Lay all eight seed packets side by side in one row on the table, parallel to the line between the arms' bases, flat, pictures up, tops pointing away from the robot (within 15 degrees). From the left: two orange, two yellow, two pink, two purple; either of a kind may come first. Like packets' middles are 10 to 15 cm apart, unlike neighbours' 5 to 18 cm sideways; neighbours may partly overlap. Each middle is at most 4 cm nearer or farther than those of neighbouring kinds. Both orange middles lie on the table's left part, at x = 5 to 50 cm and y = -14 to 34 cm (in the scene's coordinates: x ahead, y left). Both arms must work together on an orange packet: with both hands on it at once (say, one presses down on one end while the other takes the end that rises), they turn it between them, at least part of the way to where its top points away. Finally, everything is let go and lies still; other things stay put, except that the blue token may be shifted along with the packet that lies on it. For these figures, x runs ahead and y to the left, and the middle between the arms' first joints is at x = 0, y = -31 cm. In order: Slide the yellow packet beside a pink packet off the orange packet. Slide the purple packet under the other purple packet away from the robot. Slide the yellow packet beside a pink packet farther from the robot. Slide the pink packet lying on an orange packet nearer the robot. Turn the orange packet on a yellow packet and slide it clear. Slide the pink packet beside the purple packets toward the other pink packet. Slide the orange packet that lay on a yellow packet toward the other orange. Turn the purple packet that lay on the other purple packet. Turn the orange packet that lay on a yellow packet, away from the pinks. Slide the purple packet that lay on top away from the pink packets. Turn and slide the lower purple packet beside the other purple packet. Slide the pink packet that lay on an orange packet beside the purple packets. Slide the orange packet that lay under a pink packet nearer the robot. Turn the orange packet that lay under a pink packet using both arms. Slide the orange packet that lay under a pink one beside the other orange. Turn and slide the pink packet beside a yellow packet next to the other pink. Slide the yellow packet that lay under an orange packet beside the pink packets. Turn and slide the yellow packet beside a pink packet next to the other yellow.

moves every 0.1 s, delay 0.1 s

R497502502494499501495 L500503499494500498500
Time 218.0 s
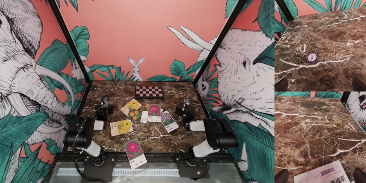C550 R606703380527545585596486476094 L436701383482541589598519511094

R495505504488498502495 L500505498488500496500
R491506507483497504500 L501507498483500494500
R488507509481497505500 L501506497482499493500
R486512506479496505500 L500512494480499493500
R484518502476496505500 L500518489477499492500
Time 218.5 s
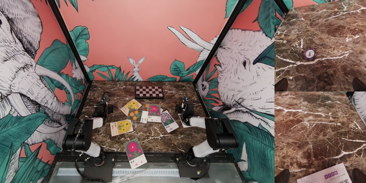C550 R604702384524556579597486480090 L436702383484554583598517509094

R483524500474496506500 L500519488477499492500
R483528498473496506500 L500517488477499492500
R483524498473496506500 L501518487476499492500
R483520498473495506500 L501521485475498492500
R482516498474495507500 L501521484475498492500
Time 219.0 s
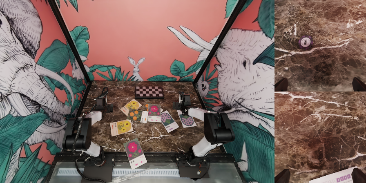C550 R599705389517575564599487489090 L436706382488573567599511506094

R482516497474495507500 L501520483475498492500
R482520494473495507500 L501519483475498492500
R482523493473495507500 L501518484475498492500
R484526490473495507500 L501518484475498493500
R486526488473494507500 L501518484475498493500
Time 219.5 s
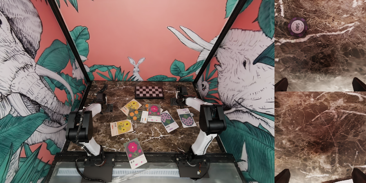C550 R593708395508589546600493497090 L436712380494589545600505504094

R489523485477495506500 L501515484479498494500
R493519484480495505500 L501512485482498494500
R496518483485497503500 L501512486487498496500
R497517486489498502500 L501512489491498497500
R498517488492498501500 L501512491494499498500
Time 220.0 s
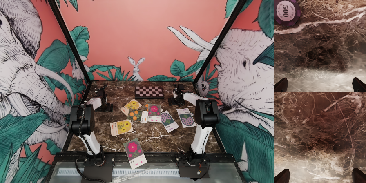C550 R590714394501596529600498502090 L436716378498596527600501504094

R499516490494499501500 L500511493496499498500
R499517491494499501500 L500512493497499499500
R499519491495499501500 L500514494497498499500
R499520491494499501500 L500515493497498499500
R500518490494499500500 L500512494497498499500
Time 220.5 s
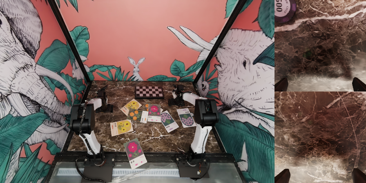C550 R590716394500596527600499503090 L437719377499597526600500505094

R500514491495499500500 L499509494497499499500
R500511492495499500500 L499508493496499499500
R500511491495499500500 L500508492496499499500
R500511491495499500500 L500508492496499499500
R500511491495499500500 L499508492496499499500
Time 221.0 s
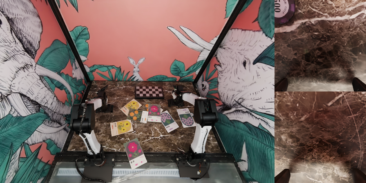C550 R590718394500596527600499503090 L437719378499596527600500505094

R500510491495499500500 L499508492496499499500
R500507492496499500500 L500508492496499500500
R500507493496500500500 L500507492496499500500
R500506494497500500500 L500507492496499500500
R500506494 L500507492496499500500
R500506494 L500507492496499500500
R500506494 L500507492496499500500
R500506494 L500507492496499500500
R500505494 L500507492496499500500
R500505495 L500507492496499500500
R501505495 L500507492496499500500
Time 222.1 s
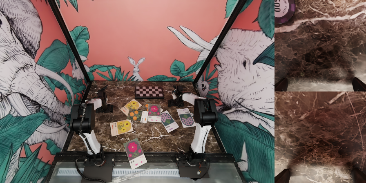C550 R590719393499597526600500504090 L437720378499596527600499505094

R501505495 L500507492496499500500
R501505495 L500507492496499500500
R501505495 L500507492496499500500
R501505495 L500507492496499500500
R501505495 L500507492496499500500
R503493490493499499473 L503495489493494497500
R505480486489499499473 L507482487490488494500
R510475475487498498485 L517475480488485493500
R515469469489498498500 L527470477490484493500
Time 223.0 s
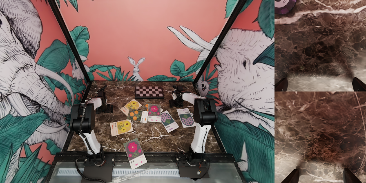C550 R590719388499599515600500505063 L437718375501598520599497513094

R519463469493499498500 L533470472491485493500
R522463467495499498500 L538473469492486494500
R522464468498498499500 L538477470494485494500
R522467469500498499500 L538483469494484495500
R516471483503498499500 L527488474495487496500
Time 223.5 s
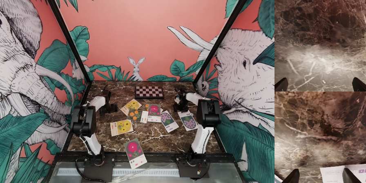C550 R596716373500600497600500506063 L450712367505599511596492527094

R516473484503498498500 L527491473494487496500
R517474483503497498500 L528490473495486496500
R520475475502498498500 L534490469494485496500
R518474484504498498500 L527489476496489497500
R518475484504498497500 L527489476495488497500
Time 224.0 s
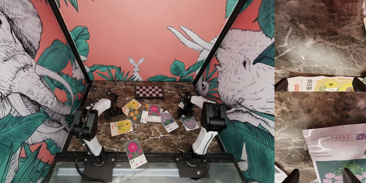C550 R602715358499599487600502508063 L464712356509600503591490541094

R519477482503497497500 L527491474494486497500
R522478474501497497500 L532491468493485497500
R518478483503498497500 L526491473494489498500
R518484485503497497500 L525490474494488498500
R518491483502497497500 L527490473494486498500
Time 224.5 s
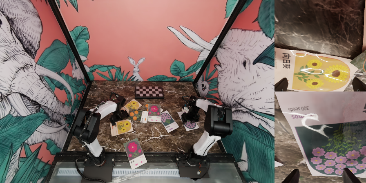C550 R607714348499598480600503509063 L474712349512599497585491551094

R521497477500497497500 L532490469493485498500
R518493487503498496500 L525491473494489498500
R514493501506497496500 L521496476494488498500
R511492511508497495500 L518500477494488499500
R510494513508498496500 L519502478494488499500
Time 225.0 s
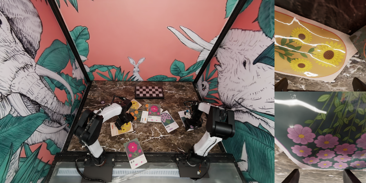C550 R611717337499596471599505511063 L485712340514599491577495564094

R510496513508499496500 L520502481495490499500
R510498513508500496500 L516502485496491499500
R510498513508500496500 L511502488496493500500
R509498513508500496500 L507504490496494500500
R509498513508500496500 L504506492496495500500
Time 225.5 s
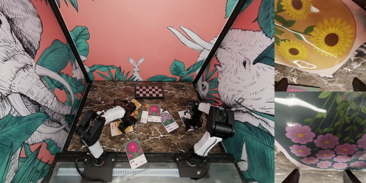C550 R611718336499596470599504512063 L491714335517598489571496570094

R509498513508500496500 L503507492496496500500
R509498513508500496500 L503507492497497500500
R509498513508500496500 L503506492497497500500
R509497513508500496500 L503506493497498500500
R509497513508500496500 L503503494
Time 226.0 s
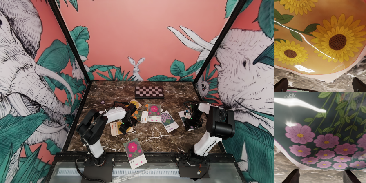C550 R611718336500596470599504512063 L492717334518597487567497574094

R509497513508500496500 L502501494
R509498513508500496500 L501499494
R509497513508500497500 L500498494
R509497513508500497500 L500498493
R509497514508500497500 L499498493
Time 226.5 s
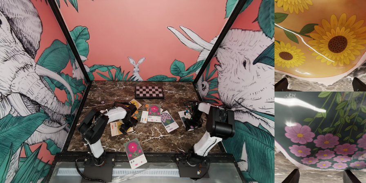C550 R611718336500595470599504513063 L493718334519597487567497574094

R509497514508500497500 L499498494
R509497514508501497500 L498498495
R508497514508501497500 L498498497
R508497514508501496500 L499498498
R508497514508501496500 L499498499
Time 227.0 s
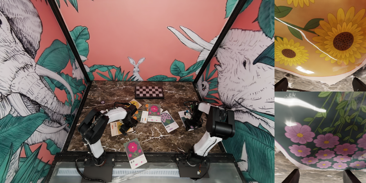C550 R612718336500595470599504513063 L493718333518597485567499574094

R508497514508501497500 L500498500
R508497514508501497500 L500498500
R508497514508501497500 L501498501
R508497514508501497500 L501498501
R508497514508501497500
R508497514508501497500
R508497514508501497500
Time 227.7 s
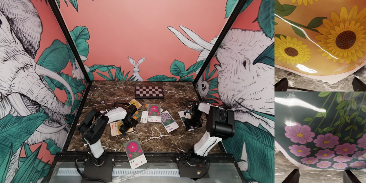C550 R612718336500595470599504513063 L493718332518597485567499574094

R508497514508501497500
R508498514508501497500
R511496509508499497500 L500505500
R514494504508498497500 L500509500
R517494500508497497500 L497509504
R518494497508496496500 L495506508
R518496496507495496500 L490504512
